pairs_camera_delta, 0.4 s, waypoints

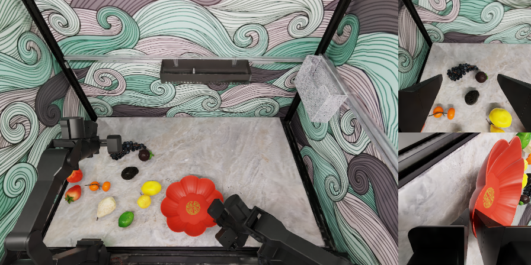R 67 342 793, -55 29 78, -63 -76 -16, 3. L -358 29 770, 0 -17 99, 100 -1 -1, 86. Camera 894, 0 -65 -76

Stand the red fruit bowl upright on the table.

R: position x=+0 y=+3 z=+4 rotation rx=+0.1 ry=+0.3 rz=+0.2 grip=-3 | L: position x=+0 y=+0 z=+0
